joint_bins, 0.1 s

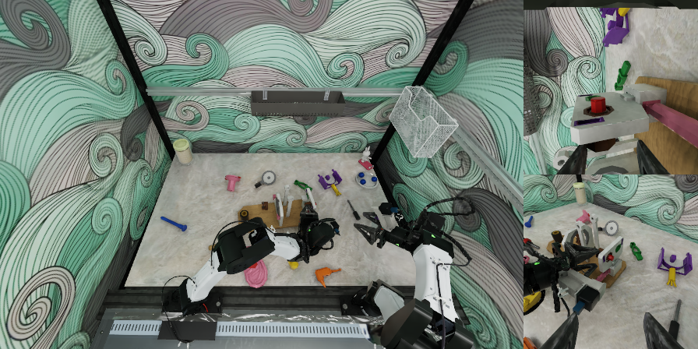R joints -35 53 38 -50 -66 -63, 230 -277 194, 66 66 -36, 71 -71 0, 60. L joints -68 127 73 26 -59 61, 326 -115 90, 96 -10 -25, -25 -3 -97, 48. Camera -132 66 861, 65 1 -76, 1 -100 0

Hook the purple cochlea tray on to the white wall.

128 128 128 128 128 128 161 125 119 129 101 128 119 131
